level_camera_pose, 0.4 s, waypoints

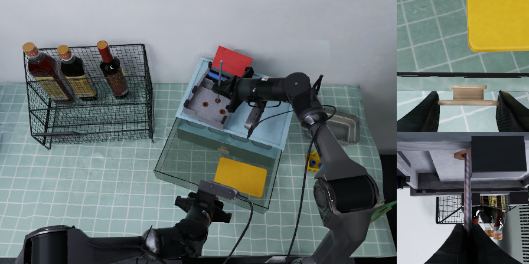R 63 686 456, -80 49 35, -42 -2 -91, 4. L 35 813 183, 18 82 54, 95 0 -32, 39. Camera 937, 1 90 43, 100 -1 0
R516672364420549535458498409004 L509703296518582554595500468039

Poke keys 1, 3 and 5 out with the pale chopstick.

R516668364420548536458498409000 L509703296518582555595500468080
